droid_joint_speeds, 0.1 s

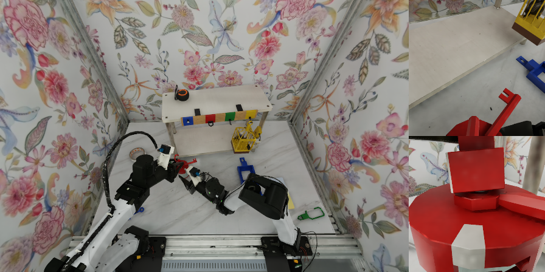R joints 60 120 47 72 10 -1, 285 131 124, 64 77 -3, 77 -64 2, 51. L joints -18 52 36 -9 20 -4, 286 151 218, 70 -59 -40, -57 -80 20, 35. Camera -110 31 878, 64 1 -77, 0 -100 -1

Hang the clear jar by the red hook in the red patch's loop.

[0.00, 0.00, 0.00, 0.00, 0.00, 0.00, 0.88, 0.00, 0.00, 0.00, 0.00, 0.00, 0.00, 1.00]
